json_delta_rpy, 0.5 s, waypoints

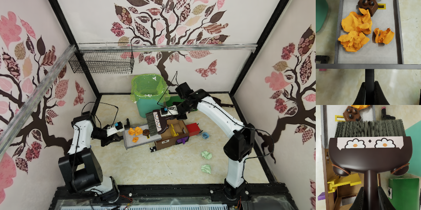R 355 -15 213, 13 50 -86, 94 21 26, 22. L 253 291 155, 15 -58 -80, -96 -26 0, 12. Camera -124 62 889, 64 0 -76, -2 -100 -1

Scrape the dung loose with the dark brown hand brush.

{"right": {"position": {"x": 8.1, "y": -15.4, "z": 32.0}, "rotation": {"roll": -2.3, "pitch": -2.1, "yaw": -2.0}, "grip": 0.00}, "left": {"position": {"x": 1.1, "y": 2.8, "z": -1.9}, "rotation": {"roll": 0.9, "pitch": -0.1, "yaw": -0.1}, "grip": 0.00}}
